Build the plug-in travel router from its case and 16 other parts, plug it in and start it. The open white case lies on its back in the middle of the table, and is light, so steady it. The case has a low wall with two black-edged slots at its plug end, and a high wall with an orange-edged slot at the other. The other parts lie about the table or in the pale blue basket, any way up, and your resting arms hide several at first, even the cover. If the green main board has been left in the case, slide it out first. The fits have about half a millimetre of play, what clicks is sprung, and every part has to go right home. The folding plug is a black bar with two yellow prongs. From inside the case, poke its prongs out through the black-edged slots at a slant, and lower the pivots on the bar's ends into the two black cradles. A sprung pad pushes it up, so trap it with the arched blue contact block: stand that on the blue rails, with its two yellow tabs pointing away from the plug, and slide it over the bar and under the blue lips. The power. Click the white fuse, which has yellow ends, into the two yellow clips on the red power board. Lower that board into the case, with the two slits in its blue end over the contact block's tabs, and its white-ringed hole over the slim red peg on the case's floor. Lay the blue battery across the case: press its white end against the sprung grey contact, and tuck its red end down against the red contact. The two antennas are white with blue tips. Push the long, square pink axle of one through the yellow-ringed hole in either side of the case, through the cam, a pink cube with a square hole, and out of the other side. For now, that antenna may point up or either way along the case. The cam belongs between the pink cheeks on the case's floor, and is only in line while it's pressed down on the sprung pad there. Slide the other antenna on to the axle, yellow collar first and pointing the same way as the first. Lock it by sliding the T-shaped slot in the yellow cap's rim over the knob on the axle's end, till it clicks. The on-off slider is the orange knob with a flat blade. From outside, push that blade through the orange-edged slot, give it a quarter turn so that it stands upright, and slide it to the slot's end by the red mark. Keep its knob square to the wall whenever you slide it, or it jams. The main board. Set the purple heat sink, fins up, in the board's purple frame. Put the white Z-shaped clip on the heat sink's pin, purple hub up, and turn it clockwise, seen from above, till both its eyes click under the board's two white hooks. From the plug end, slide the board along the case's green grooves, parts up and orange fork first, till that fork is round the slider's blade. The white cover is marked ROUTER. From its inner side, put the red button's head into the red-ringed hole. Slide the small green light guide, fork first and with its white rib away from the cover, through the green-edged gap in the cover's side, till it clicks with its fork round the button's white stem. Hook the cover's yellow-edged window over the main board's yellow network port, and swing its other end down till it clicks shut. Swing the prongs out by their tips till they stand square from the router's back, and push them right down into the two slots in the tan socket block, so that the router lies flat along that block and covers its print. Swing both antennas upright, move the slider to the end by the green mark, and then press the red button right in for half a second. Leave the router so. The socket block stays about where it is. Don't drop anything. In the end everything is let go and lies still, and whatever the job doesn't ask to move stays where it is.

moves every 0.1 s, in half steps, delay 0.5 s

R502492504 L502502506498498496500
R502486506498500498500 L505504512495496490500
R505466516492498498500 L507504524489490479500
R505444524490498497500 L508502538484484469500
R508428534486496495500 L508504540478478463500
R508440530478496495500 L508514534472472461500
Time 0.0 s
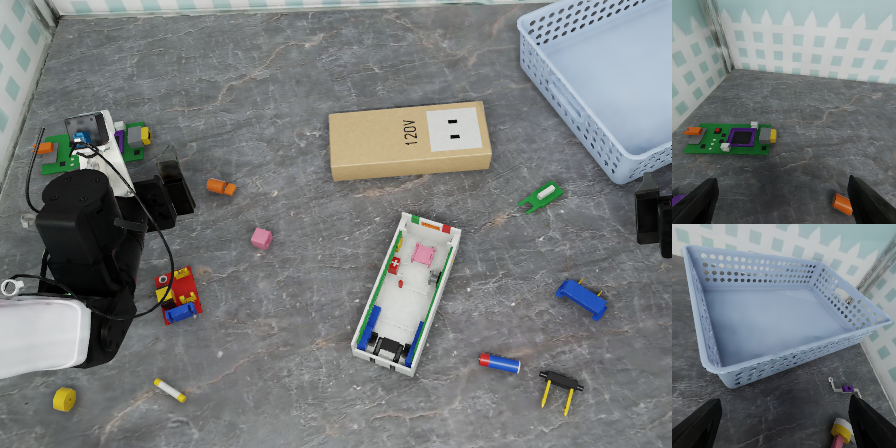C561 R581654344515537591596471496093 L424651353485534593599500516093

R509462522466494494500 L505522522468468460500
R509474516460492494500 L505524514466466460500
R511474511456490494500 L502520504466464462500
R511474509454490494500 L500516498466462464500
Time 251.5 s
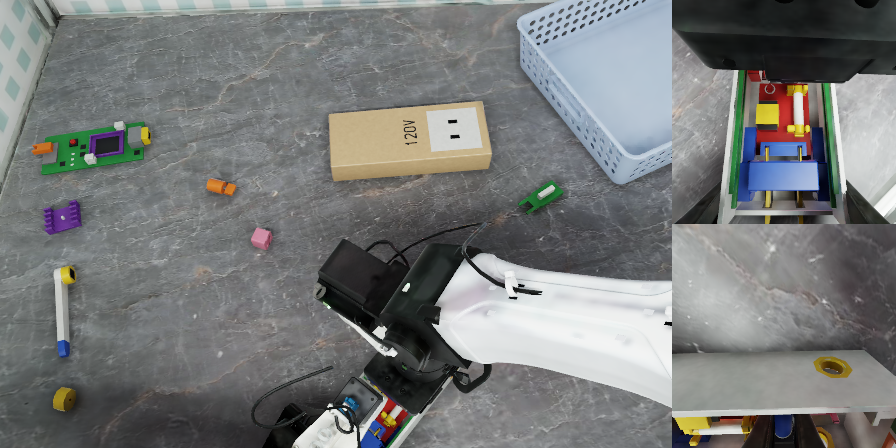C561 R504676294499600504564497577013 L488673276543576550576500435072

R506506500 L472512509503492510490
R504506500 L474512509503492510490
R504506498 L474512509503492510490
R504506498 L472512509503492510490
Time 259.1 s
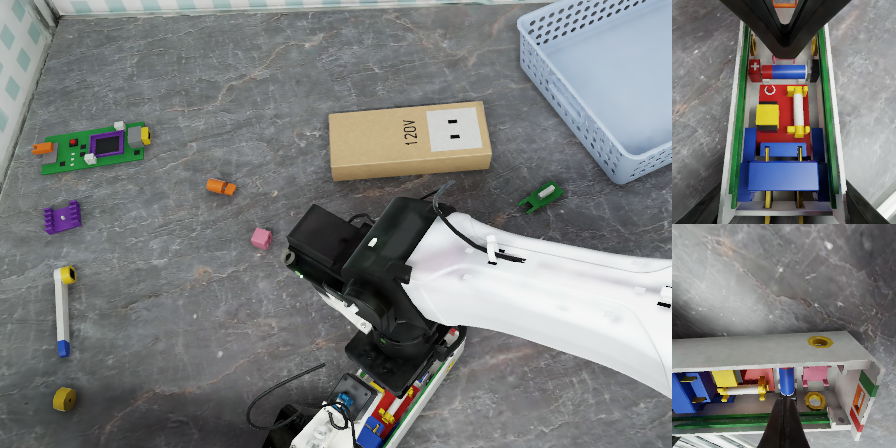C561 R502667296504600499564499577000 L487672277542575551579497439072

R508528500 L493510490498510508490
R508526500 L493510490498510508490
R510526499 L493508490498510508490
R508522500 L493510490498510508490
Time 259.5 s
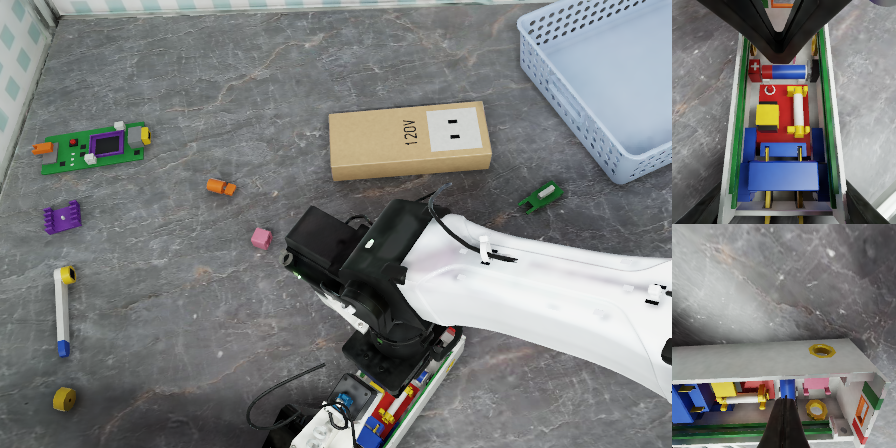C561 R501669296503600499564499577000 L487672277542575551579497439072

R506514500 L493510490498510508490
R500504502 L493510490499510510490
L493510490498510508490
L493508490498510508490
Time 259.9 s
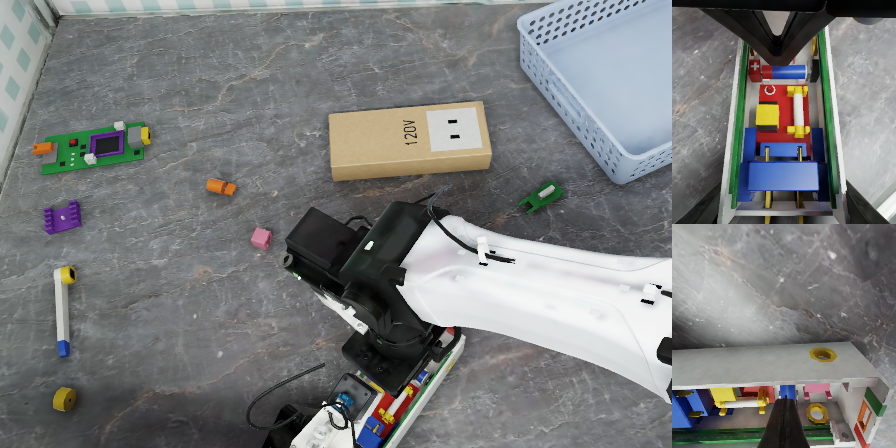C561 R501670296503600499564499577000 L487672277542575551579497439072

L493510490498510508490
L493510490498510508490
L493508490498510508490
R500502500 L493510490498510508490
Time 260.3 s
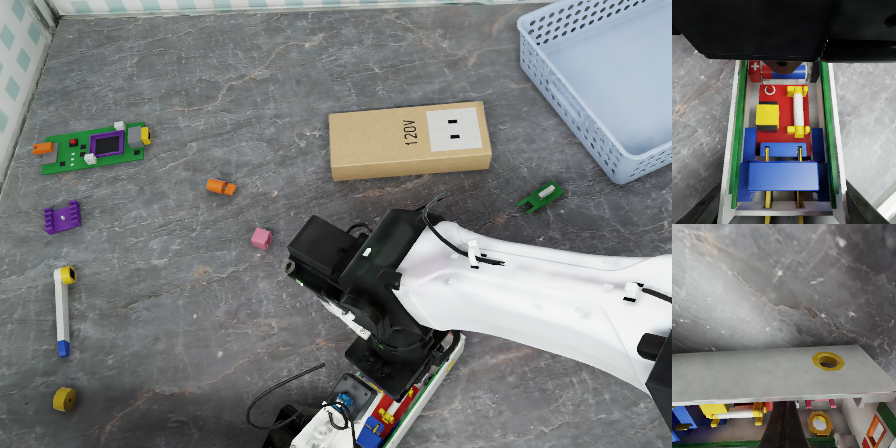C561 R502672296505600498564498577000 L487672277542575551579497439072

R502506500 L493508490498510508490
R502510498498500500500 L493510490498510508490
R506516496 L493508490498510508490
R506516496496500498500 L493508490498510508490
R506516496 L493510490498510508490
R506514496 L495508490498510508490
R504514496 L495508490498510508490
R504514496 L493508490498510508490
R506514496 L495508490498510508490
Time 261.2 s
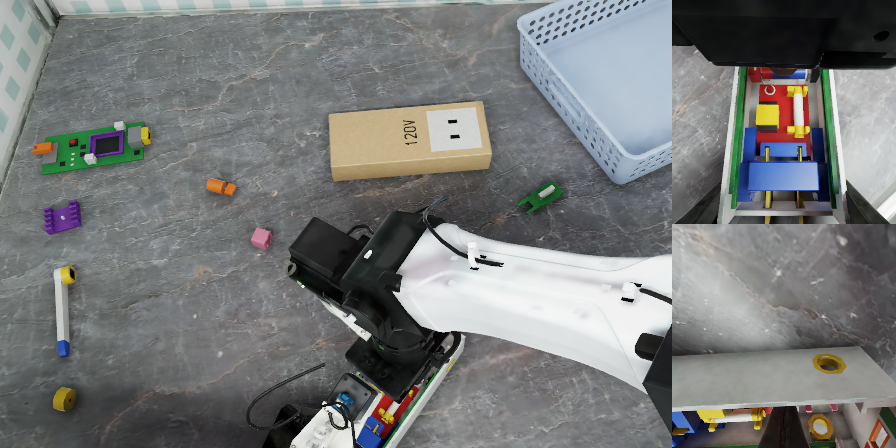C561 R502673296505600499564498577000 L487672277542575551579497439072

R506514496 L495508490498510508490
R506514496 L495508490498510508490
R506514496 L495508490498510508490
R506512496 L495508490498510508490
R506512496 L495508490498510508490
R506512496 L497508490496508506490
R506512498 L499506490496506504490
R506512496 L497506490496506504490
R506512498 L497506490496506504490
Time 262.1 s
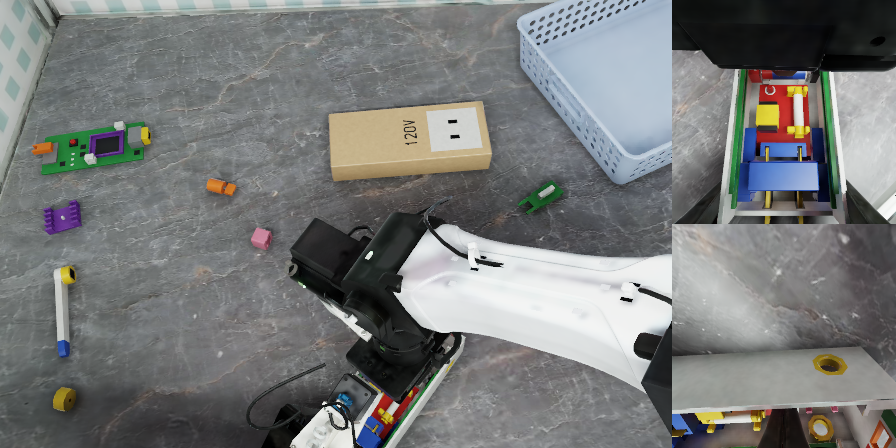C561 R502674296505600498564498577000 L487672277542575552579498438072

R506512498 L497506490496506504490
R506510496 L498506492496506502490
R506512498 L500506492496504502490
R506510498 L497506490496504502490
R506510496 L500506492496504502490
R506510496 L500506492496504502490
R506510498 L498506492496504502490
R506510498 L500506492496504502490
R504508498 L500506492496504502490
R502504500500500498500 L500506492496504502490
R502502500 L500506492496504502490
R500500500500500500500 L500506492496504502490
R500492500 L500506492496504502490
R500484500 L500506492496504502490
R500462500 L500506492496504502490
R498438498 L500506492496504502490
R498428498 L500506492496504502490
R494422500 L500506492496504502490
R496436500 L500506492496504502490
R496444498 L500506492496504502490
R494450500504498506500 L500506492496504502490
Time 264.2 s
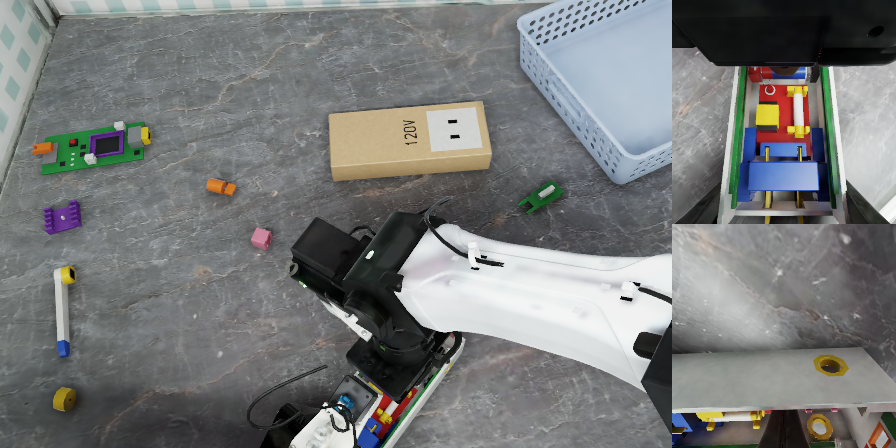C561 R502673296505600497564499577000 L487673277541575552578500437072

R490450503506498508500 L500506492496504502490
R488450505506498508500 L500506492496504502490
R488450505506498508500 L500506492496504502490
R488456505506498508500 L500506492496504502490
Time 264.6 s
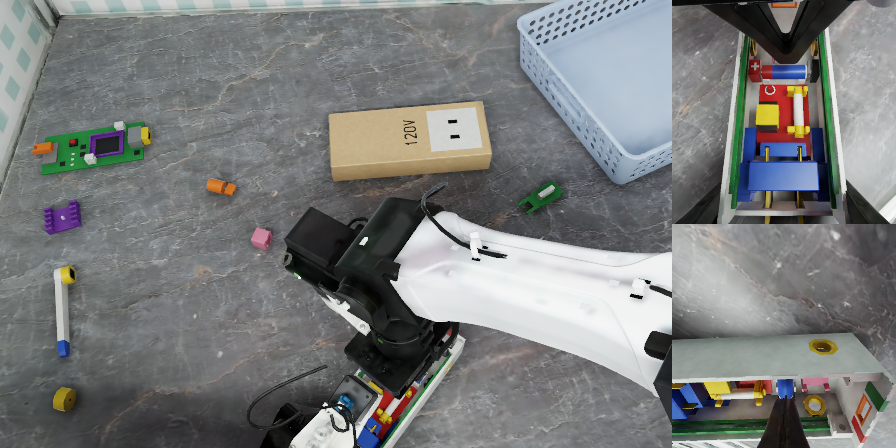C561 R503670295507600496564499577000 L487673277541575552578500437072

R494470502504498506500 L500506492496504502490
R500488500 L500506492496504502490
L500506492496504502490
R500504500 L500506492496504502490
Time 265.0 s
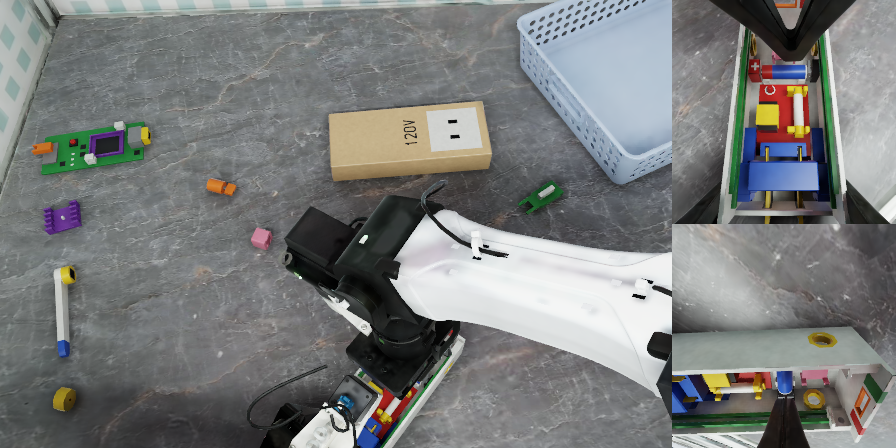C561 R503668295508600495564499577000 L487673277541575552578500437072

R500504500 L500506492496504502490
R498504502 L500506492496504502490
R498504502 L500506492496504502490
R498504500 L500506492496504502490
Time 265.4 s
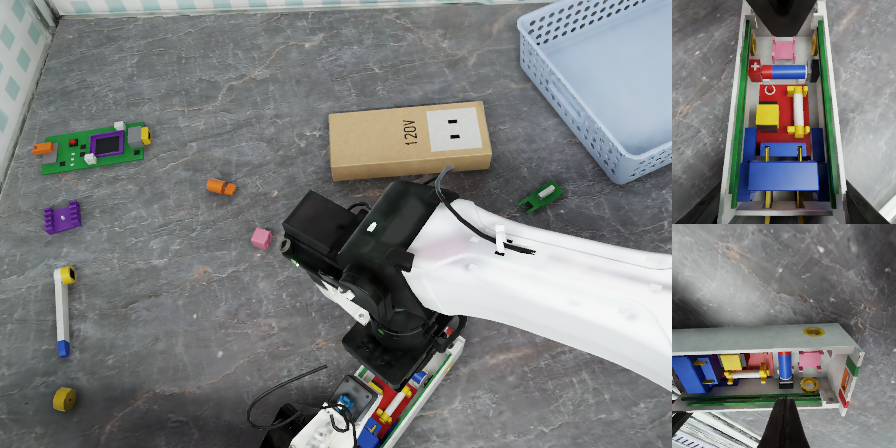C561 R502663296504600498564499577000 L487673277541575552578500437072

R498504500 L500506492496504502490
R498504500 L500506492
R498504500 L500506492
R498504500 L500506492
R511496511500506500500 L500506492
R523486521500510498500 L500506492
R544474534500518500500 L500506492
R562460545500524500500 L500506492
R570452544500526500500 L500506492
R576454540500526500500 L500506492
R580464536500528500500 L500506492
R584474534500528500500 L500506492
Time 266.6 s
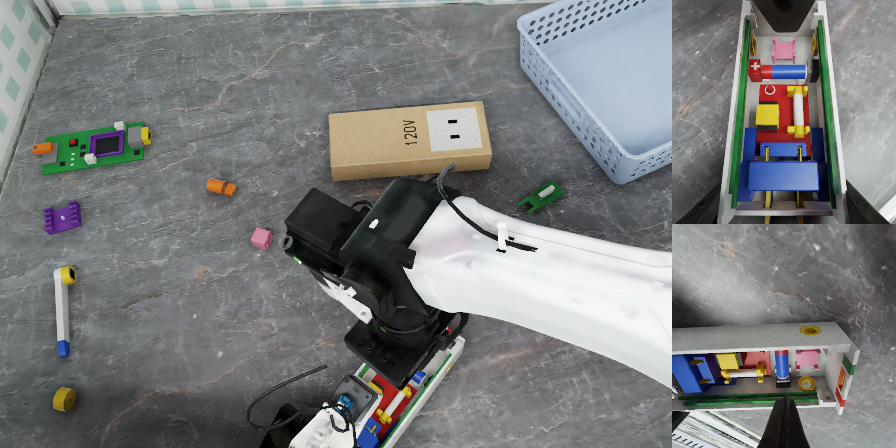C561 R503662297505600498565499576000 L487673277541575552578500437072

R590492527500530500500 L500502494
R593508519498530498500 L500500496
R577514512498524498500 L500500498496502502490
R551512511500518500500 L504488500498498502490
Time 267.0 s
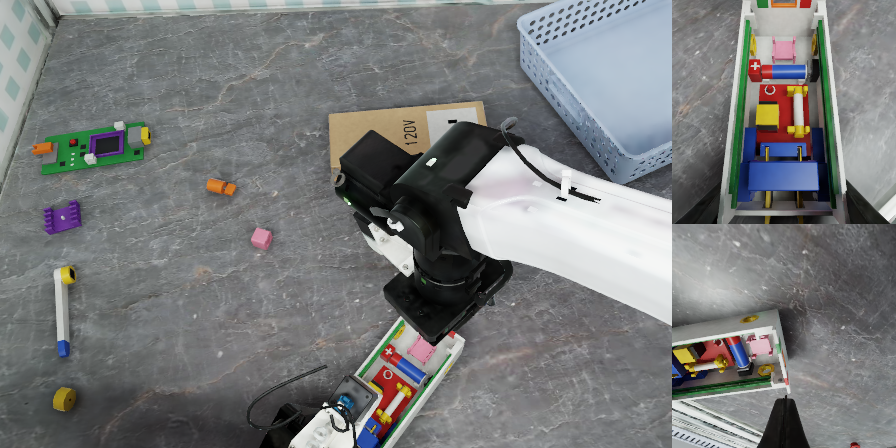C561 R513658305504600497576499565000 L487673277541575552578500437072

R532508508504512502500 L508476504500496502490
R518502503504506504500 L516470505500486500490
R510498501504504504500 L529464510502476498490
R506496502 L545466516506460492490
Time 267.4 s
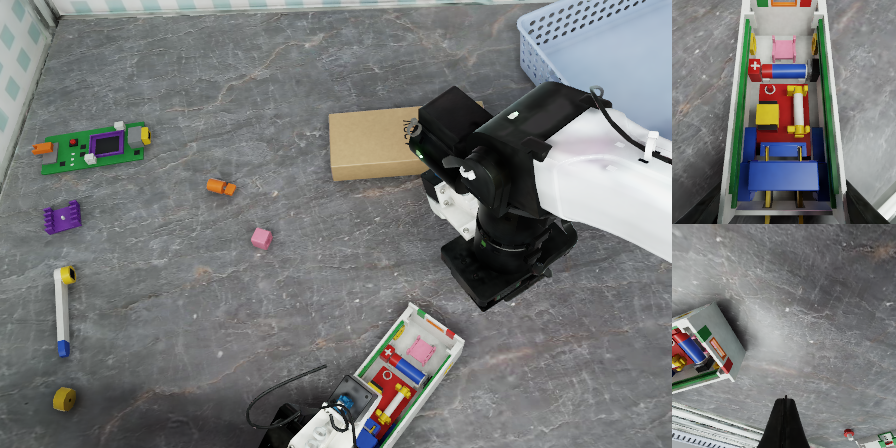C561 R527657311505600495585499552000 L486673277541576551578500437072

R506496500 L555468525509448487490
R506496498 L564468533513438483490
R508496498 L566470537513436479490
R506496498 L566470543515434479490
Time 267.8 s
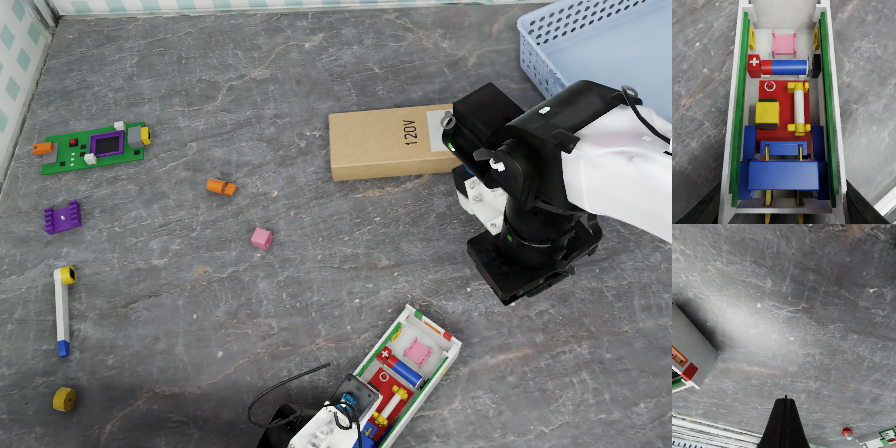C561 R532659312505600495588498547000 L485672276536580549578503438072

L567470547517432477490
L567472549519438477490
L565472549521444475490
L554474543521458475490
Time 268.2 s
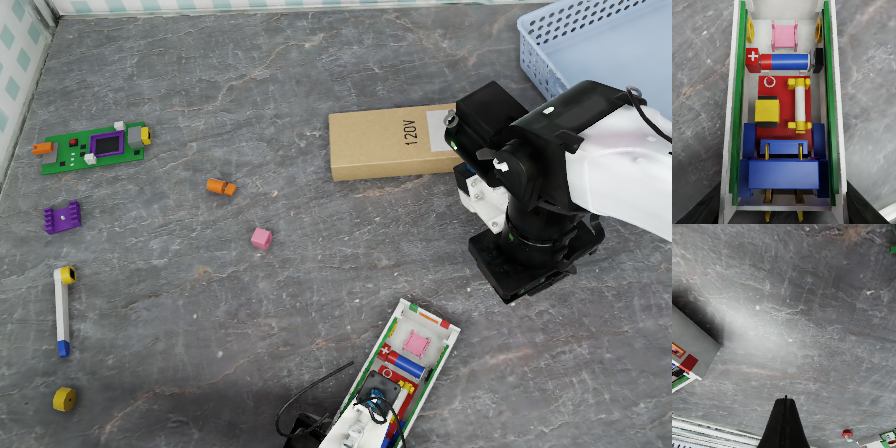C561 R532659312504600496588498547000 L490672275521583552588507453072

L550474539521470473490
L548474535521480473490
L548478535521486473490
L550482535521490475490
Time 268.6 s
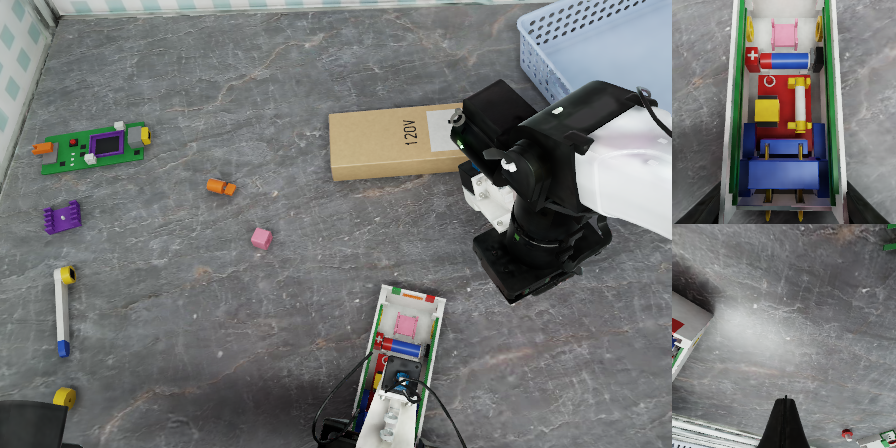C561 R533658312504600497589498546000 L495672278503583556597510479072

L550488535521492475490
L550494535521492475490
L550500535521492477490
L550500535521494477490
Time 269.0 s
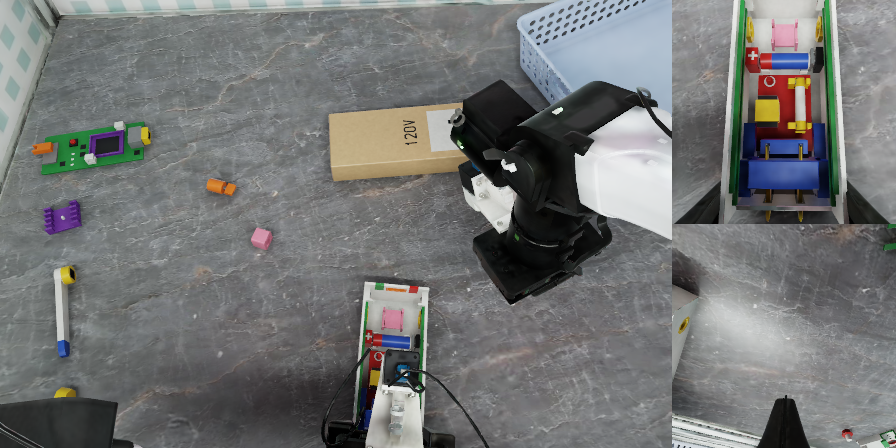C561 R533658312504600497589498546000 L496672279496582557599510492072

L550506535521494477490
L550512533521494477490
L550514533521494477490
L550514533521494477490
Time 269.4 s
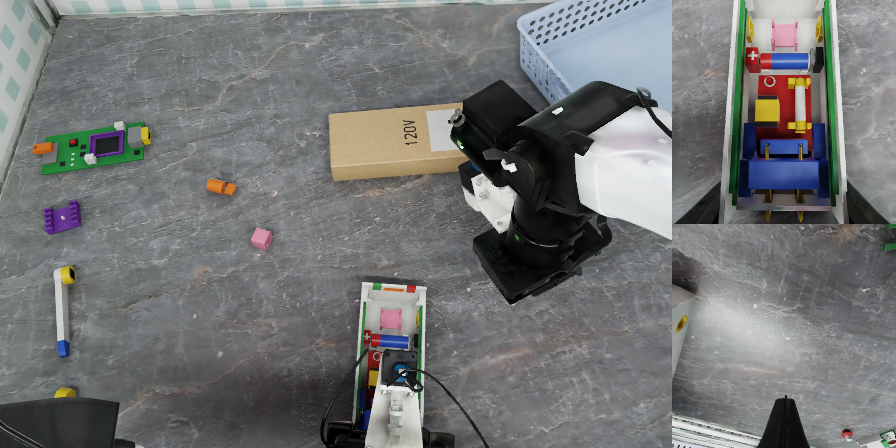C561 R533658312504600497589498546000 L496672279496582557599510493072

L550514533519494477490
L550514533519494477490
L550514531519494477490
L550514531517494477490
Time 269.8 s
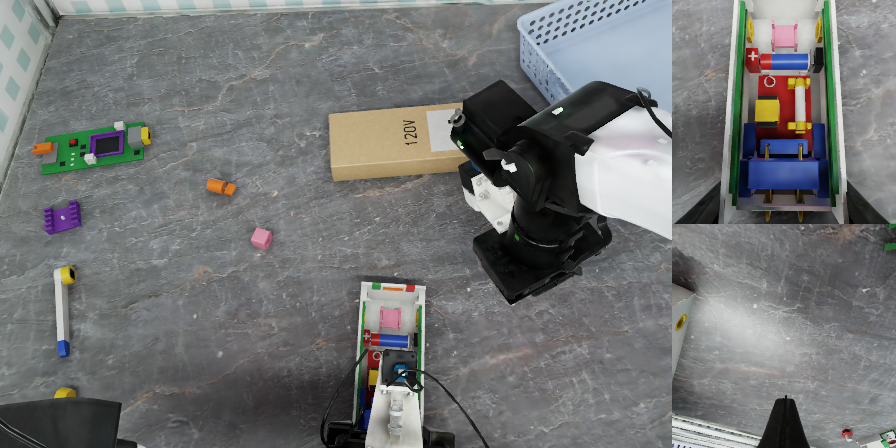C561 R533658312504600497589498546000 L496672279496582557599510493072

L548514531517494477490
L548514529517496477490
L548514529517496477490
L548514529517496477490
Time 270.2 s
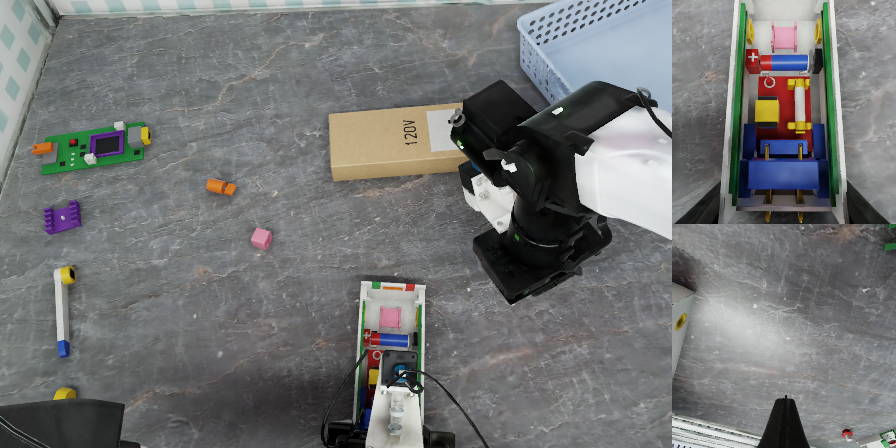C561 R533658312504600497589498546000 L496672279496581558599510493072

L548514529515494477490
L548514529515494477490
L548514529515494477490
L548514528515494477490
L548514528515496477490
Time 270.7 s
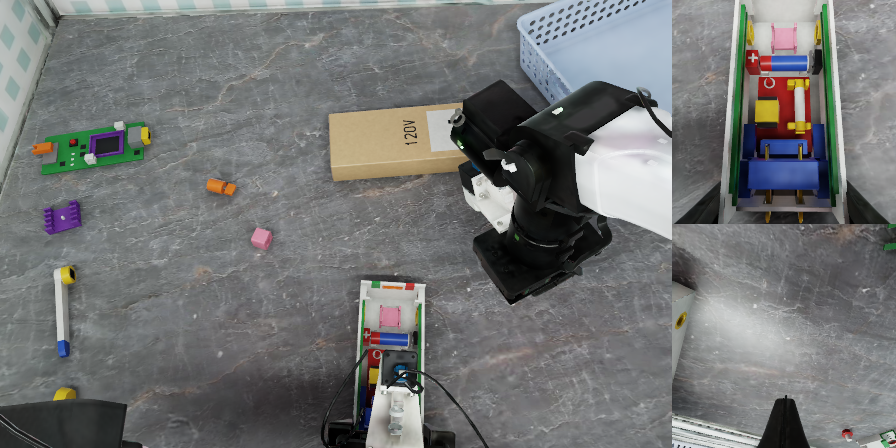C561 R533658312504600497589498546000 L496672279496581559599509494072

L548514528515496477490
L500500500500500500490
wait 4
L502500504
L502500504502500500516
L502500502502500500516
L508498506504500496512
L537486514511500483500
L547482516513500479500
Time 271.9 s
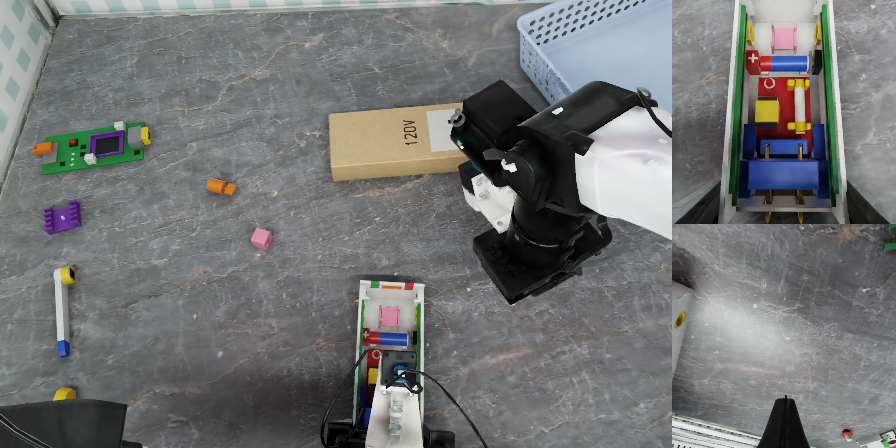C561 R533658312504600497589498546000 L496672279496581559599509494072

L547482516513500479500
L545484516511500479500
L539486512509500481500
L528484501505502488500
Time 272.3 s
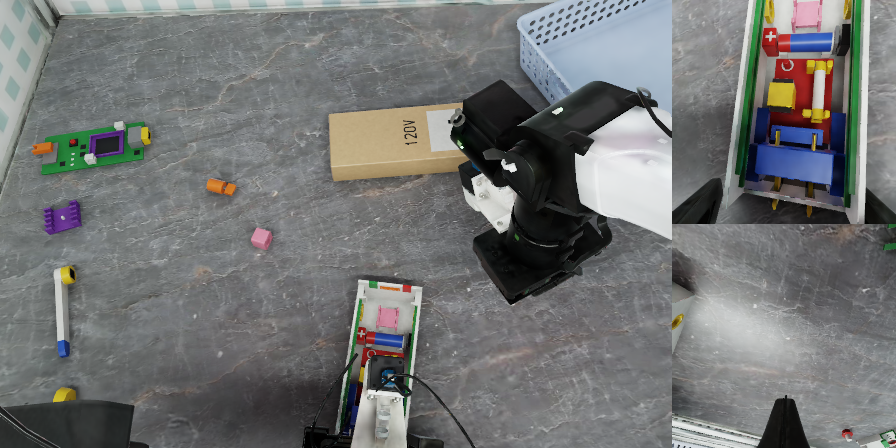C561 R533658312504600497589498546000 L490674278488583554598518493087

L520478491504502492500
L517464477502502494500
L508452470
L501440472
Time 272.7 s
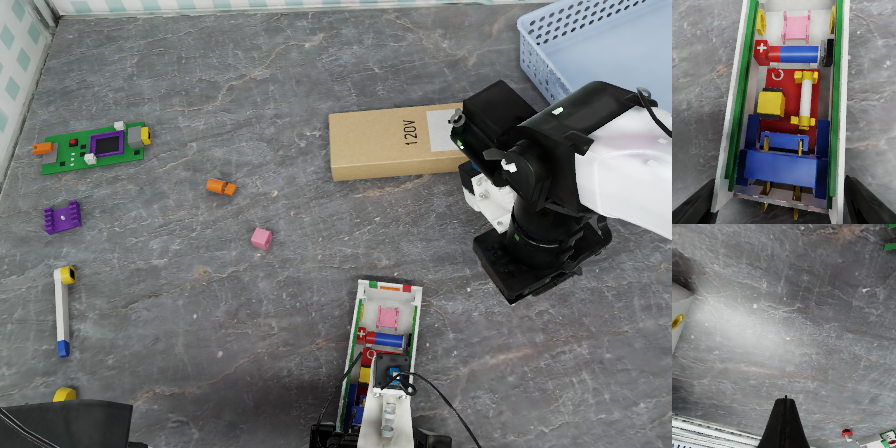C561 R533658312504600497589498546000 L493673279492582557599514494087

L491430482498498500500
L479432519490496505500
L467442548483496511500
L465462548481496513500
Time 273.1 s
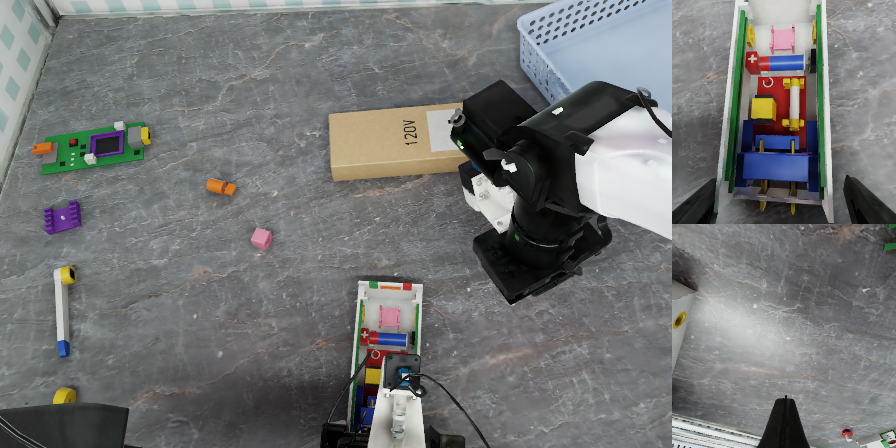C561 R533658312504600497589498546000 L497671278496581559599510493087

L461478550475502515500
L465488548469510514500
L465490556464514510500
L474488541470512506500
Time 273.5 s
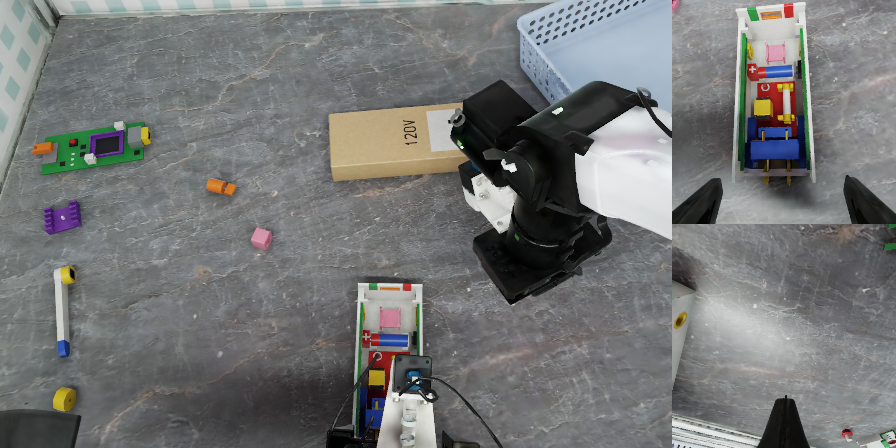C561 R533658312504600497589498546000 L498662278497581559599509493087

L480490535472516499500
L482492537472520496500
L477490551472520492500
L482490541477516491500
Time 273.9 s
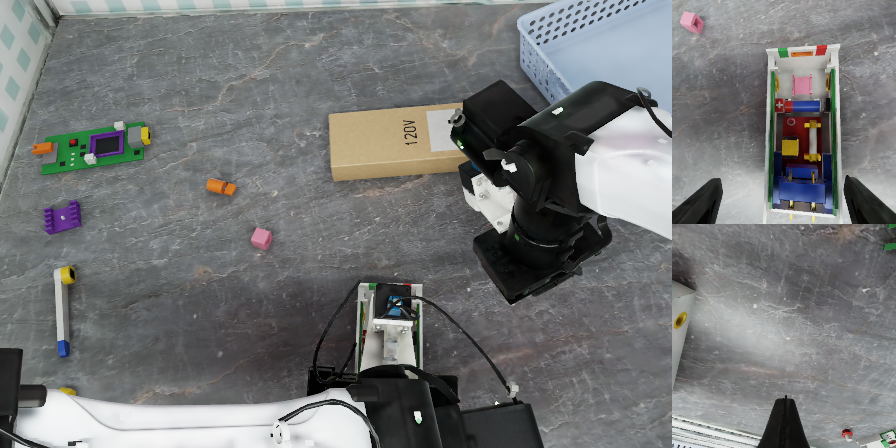C561 R533658312504600497589498546000 L493659290489585551599515497087

L484496535479520487491
L482498537481524485491
L473498552481524483482
L478498537485520485482
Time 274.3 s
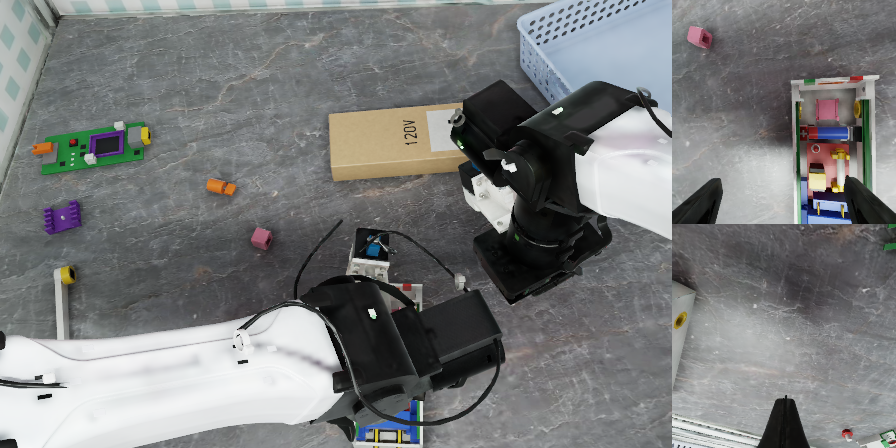C561 R533658312504600497589498546000 L487659300486590541598518493087

L480504533489522485482
L476506533491526482482
L466506544493526478482
L476500537495520480487
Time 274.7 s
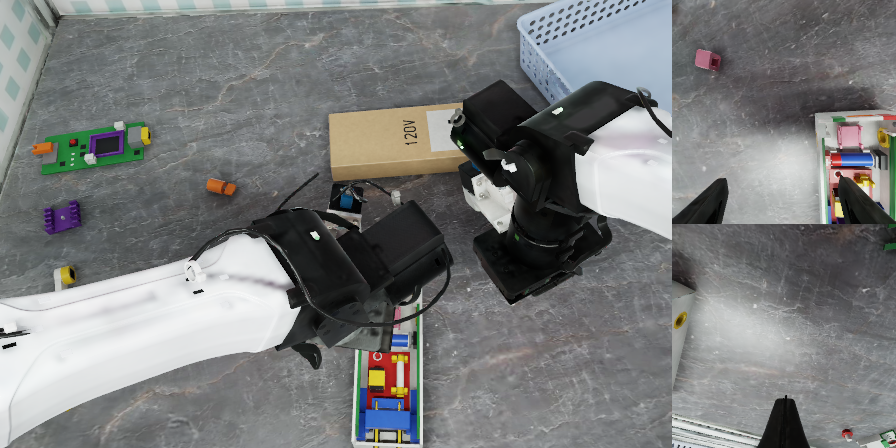C561 R533658312504600497589498546000 L480658310489593534598516487076

L482500535499524480494
L480502535503526480500
L470504540503526478500
L474498535505522480500
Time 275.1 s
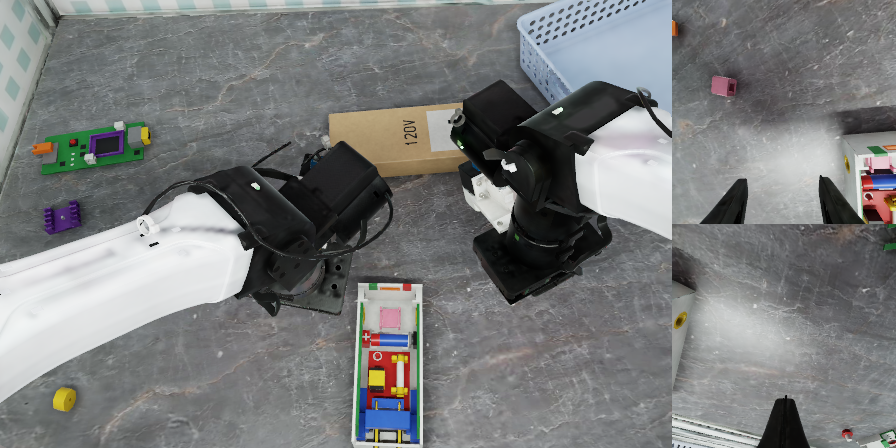C561 R533658312504600497589498546000 L473660318493595529598512482048

L490498531507524480500
L501500524509522481500
L501502520509520483500
L501500518509516483500
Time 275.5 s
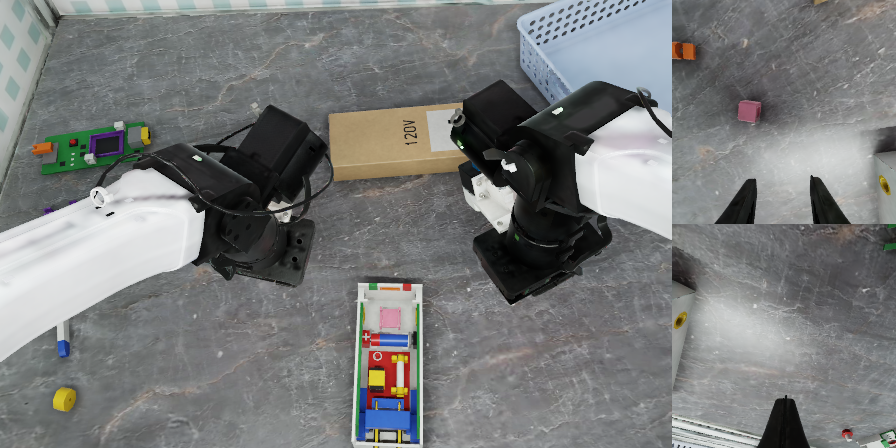C561 R533658312504600497589498546000 L464662326499596528597508476038

L505498516507514484500
L511496511505512486500
L517500509505510486500
L518506507503510488500
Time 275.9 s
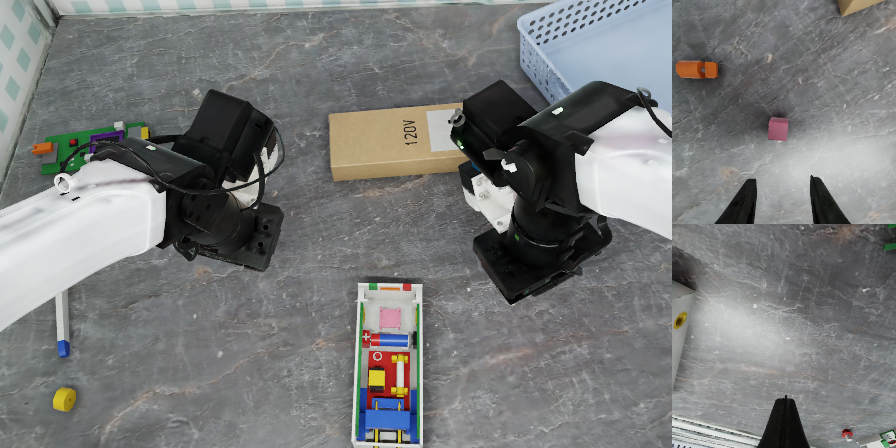C561 R533658312504600497589498546000 L458664331504596529595505471038

L518514505503508488500
L516520503501506488500
L516518501499506488500
L516512499499506488500
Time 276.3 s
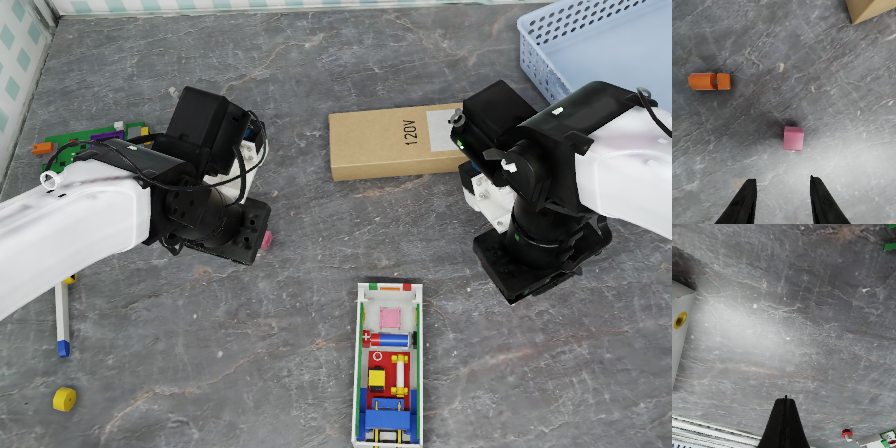C561 R533658312504600497589498546000 L455664334506595531595505468038

L518506499499506488500
L518504497499506490500
L516506497499504490500
L516506497499504490500
